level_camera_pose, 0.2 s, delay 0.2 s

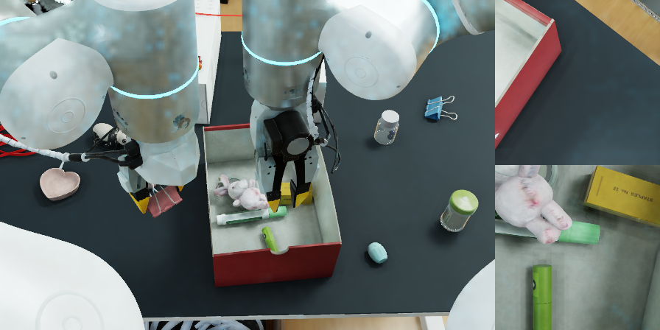R 67 719 497, 1 100 -2, 96 -1 29, 24. L -120 685 485, -1 100 0, -77 0 -64, 52. Camera 843, 1 78 62, 100 -1 0
R517680374501600498596499529024 L470671371499600500423500436052

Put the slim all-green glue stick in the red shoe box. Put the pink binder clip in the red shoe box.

R534670393500600500597500525068 L484671374499600500442500419011
